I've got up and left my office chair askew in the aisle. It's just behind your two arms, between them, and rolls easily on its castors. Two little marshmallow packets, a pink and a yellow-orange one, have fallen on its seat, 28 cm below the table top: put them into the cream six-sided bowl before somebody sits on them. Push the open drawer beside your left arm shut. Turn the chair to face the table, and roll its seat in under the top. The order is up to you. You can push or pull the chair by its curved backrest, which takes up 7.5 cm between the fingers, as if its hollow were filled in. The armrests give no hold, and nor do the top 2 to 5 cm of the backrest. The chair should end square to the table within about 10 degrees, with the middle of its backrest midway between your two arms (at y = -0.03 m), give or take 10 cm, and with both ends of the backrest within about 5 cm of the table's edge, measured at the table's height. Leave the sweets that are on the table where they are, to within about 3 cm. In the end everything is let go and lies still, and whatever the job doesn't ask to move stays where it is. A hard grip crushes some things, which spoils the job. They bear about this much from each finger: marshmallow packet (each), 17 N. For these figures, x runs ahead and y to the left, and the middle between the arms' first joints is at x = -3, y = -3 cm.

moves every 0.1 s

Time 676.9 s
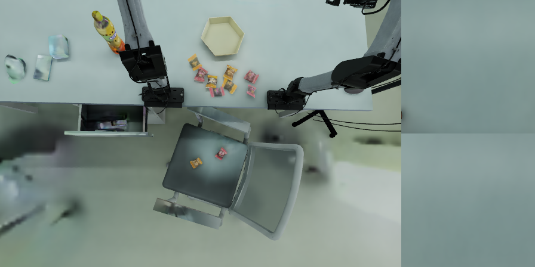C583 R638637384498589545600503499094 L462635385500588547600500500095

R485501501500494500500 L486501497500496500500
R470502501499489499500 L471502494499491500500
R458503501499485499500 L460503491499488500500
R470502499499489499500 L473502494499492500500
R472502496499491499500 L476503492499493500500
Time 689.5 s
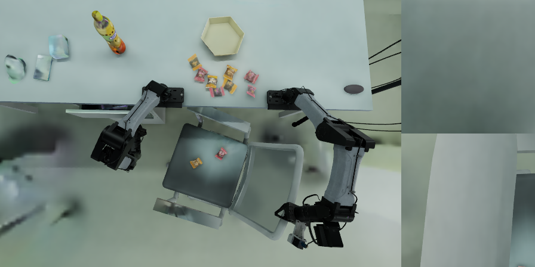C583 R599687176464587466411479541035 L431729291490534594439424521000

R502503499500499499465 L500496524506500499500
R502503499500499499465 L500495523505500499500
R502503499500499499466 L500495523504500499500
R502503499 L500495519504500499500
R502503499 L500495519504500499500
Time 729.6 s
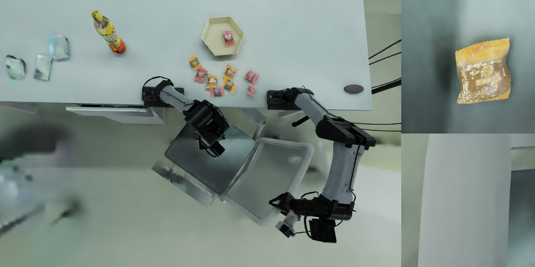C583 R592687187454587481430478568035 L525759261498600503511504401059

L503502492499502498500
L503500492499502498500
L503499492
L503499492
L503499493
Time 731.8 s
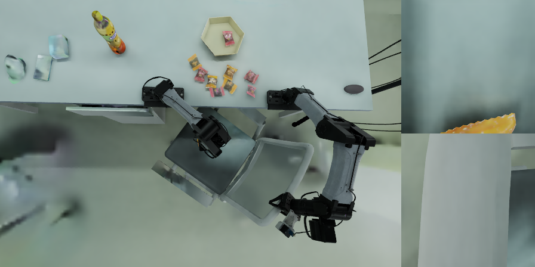C583 R592687187454587481430478568035 L527781258500600502511502401050

L501500502500497500495
L501500503500497500495
L501500503500497500495
L501500503500497500495
L500500503500498500495
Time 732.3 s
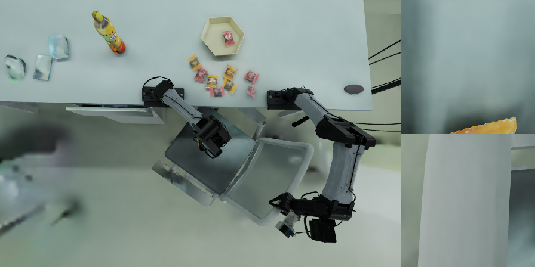C583 R592687187454587481430478568035 L527781258500600502513502401041

L499500502500499500495
L498500502500500500495
L499500501500500500495
L500500500500500500495
L500499499500500500495
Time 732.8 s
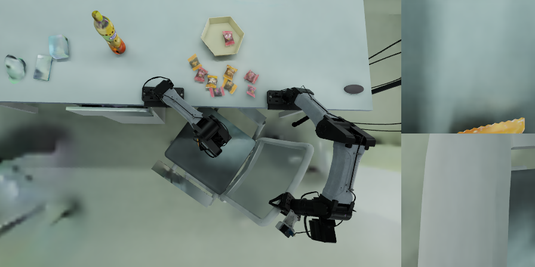C583 R592687187454587481430478568035 L527781259500600502514502401032

L500499499500500500495
hold
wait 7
L501490500
L500480500
L501460499
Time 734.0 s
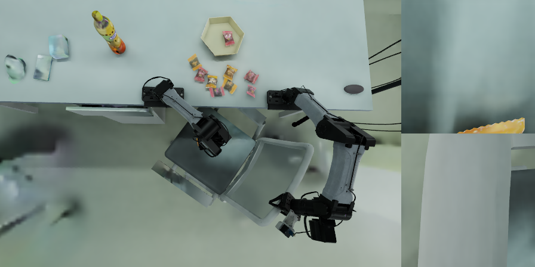C583 R592687187454587481430478568035 L525779260499600504514504401030

L504443496
L507433492
L506432494
L500455499
L496478504502500502500
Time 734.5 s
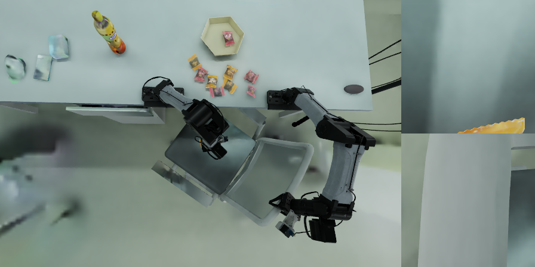C583 R592687187454587481430478568035 L529756257503600500514499401030

L493495507503501503500
L493499507503500503500
L496499504
L497498503
L498499501
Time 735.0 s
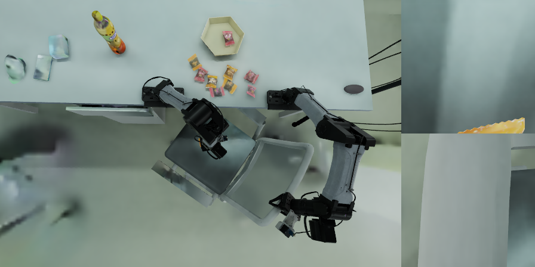C583 R592687187454587481430478568035 L527756259500600503514503401030

L499499500
L501498499
L501498499
L501499499
L501499499
L501499499
L501499499
L502498498
L502498498
R497501506500505500490 L502489500499499499500
R494501512500511500490 L502479501499498499500
R492500514500513500490 L501466503500495500500
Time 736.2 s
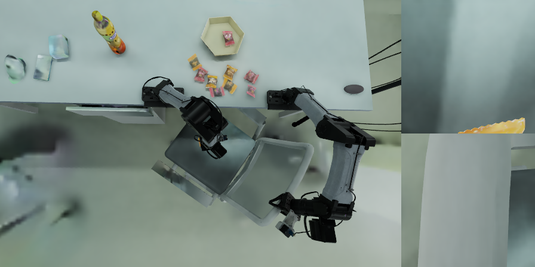C583 R592687187454587481430478568035 L527752259500600502515502401030

R491500515500515500490 L501459505500493500500
R491500516500516500490 L499463508501493501500
R490500518499518500490 L497464513502492502500
R490500519499520500490 L496464516503492503500
R490500519499519500490 L495467516503492504500
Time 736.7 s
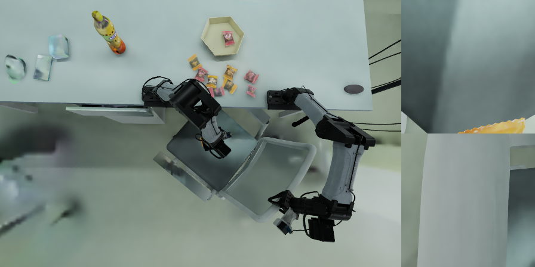C583 R590687190453587486436478574035 L529735259503600500522499403030

R490500519499519500490 L497464516503491503500
R490500518499519500490 L498463517503491503500
R491500516499518500490 L498466517503492503500
R491500514499516500490 L501464517502491503500
R492500512499515500490 L504462518502491503500
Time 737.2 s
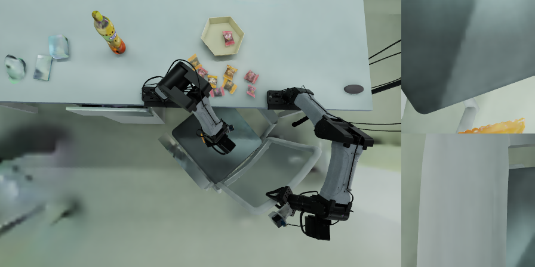C583 R587687196450587494450477584035 L529721265501600501532501405030

R493500509499512500490 L506464516502491502500
R492500507498510500490 L507462517501491502500
R491500505498508500490 L506462518501491502500
R490500503498506500490 L506465519501491502500
R488500503499505500490 L507464520501490502500
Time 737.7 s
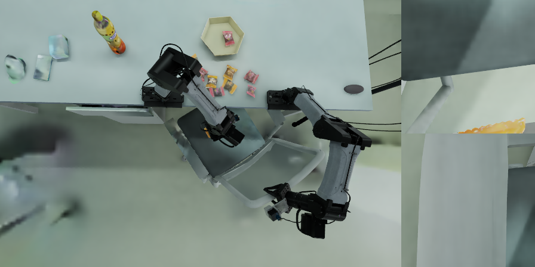C583 R584687201450587501462476589035 L532707272501600501543501410030

R487500503499504500490 L507463522501490502500
R487500502499503500490 L506466521501491502500
R486500502498503500490 L506467525501490502500
R484500503498503500490 L505469529501489502500
R484500504498503500490 L505472528501489502500
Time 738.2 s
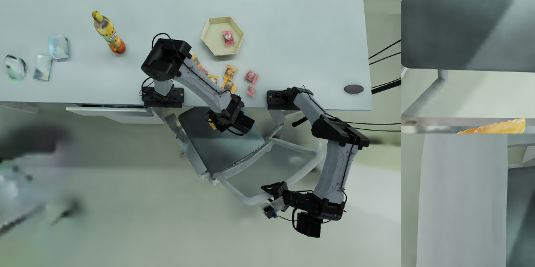C583 R581687203450587504466476591035 L535694282500600502555501417030

R483500506499503500490 L505474532501488502500
R482500507499503500490 L505477534501487501500
R482500506499503500490 L504480534500487501500
R482500507 L503484536500487501500
R482500507499502500490 L503487538500487501500
